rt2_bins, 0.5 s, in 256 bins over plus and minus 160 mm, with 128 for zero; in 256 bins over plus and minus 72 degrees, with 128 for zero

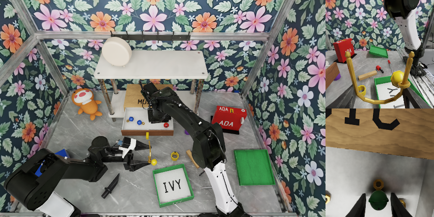R 421 -32 142, 30 3 -95, 12 -99 0, 37. L 215 11 184, 0 -100 -1, -100 0 0, 68. Camera -130 -44 883, 64 -1 -76, 0 -100 1

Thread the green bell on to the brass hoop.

0 128 128 128 128 128 128 152 128 128 128 128 128 128 100
